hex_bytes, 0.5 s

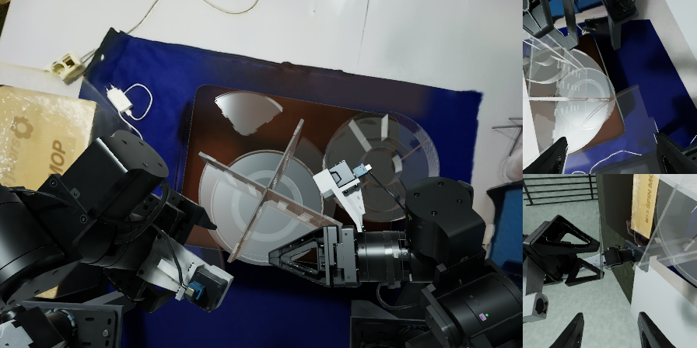R 29 487 -25, -96 28 -3, 29 95 -9, 51. L -87 494 -21, 50 85 -17, -45 9 -89, 82. Camera 835, 0 99 16, 100 0 0

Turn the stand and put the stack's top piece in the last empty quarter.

8067FC8088038107FA7809A579190F7FE7E680C336
